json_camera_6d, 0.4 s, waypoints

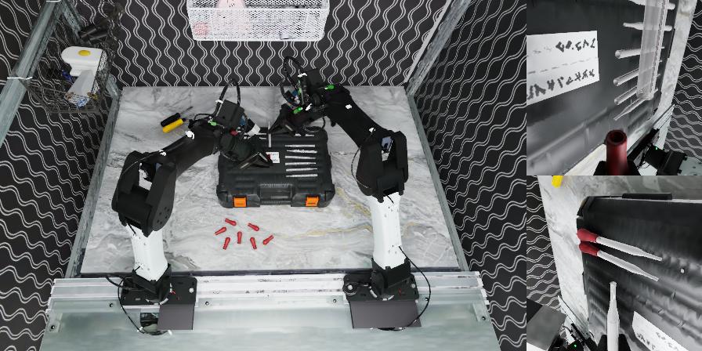R 27 -135 988, -77 33 54, 63 37 68, 6. L 12 -39 945, 74 32 59, 67 -40 -63, 10. Camera 944, 2 -48 -88
{"right": {"position": [0.027, -0.135, 0.988], "rotation": [-0.025, -0.868, 0.496, 0.634, 0.370, 0.679], "gripper": 0.006}, "left": {"position": [0.012, -0.039, 0.945], "rotation": [-0.033, -0.857, 0.513, 0.670, -0.400, -0.625], "gripper": 0.010}}

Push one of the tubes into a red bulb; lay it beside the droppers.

{"right": {"position": [0.028, -0.134, 0.993], "rotation": [-0.024, -0.866, 0.500, 0.639, 0.371, 0.674], "gripper": 0.000}, "left": {"position": [0.014, -0.045, 0.943], "rotation": [-0.023, -0.868, 0.496, 0.662, -0.385, -0.643], "gripper": 0.000}}
